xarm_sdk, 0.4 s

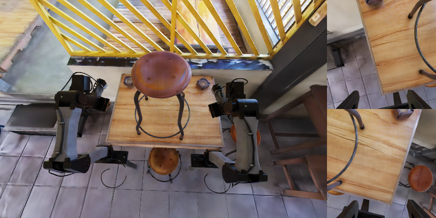R 229 -300 303, 46 3 -89, 31 -94 13, 67. L 240 308 300, 45 -5 -89, -27 -96 -9, 67. Camera -119 -40 942, 46 3 -89, 4 -100 -1
right.set_servo_cartesian([229.2, -300.5, 302.6, 171.9, -26.0, 21.5])
right.set_gripper_position(619)
left.set_servo_cartesian([240.3, 307.8, 300.3, -174.5, -26.3, -18.0])
left.set_gripper_position(622)

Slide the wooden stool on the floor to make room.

right.set_servo_cartesian([172.9, -266.9, 274.6, 165.9, -19.7, 43.2])
right.set_gripper_position(610)
left.set_servo_cartesian([186.7, 276.9, 265.6, -169.8, -18.3, -38.2])
left.set_gripper_position(616)
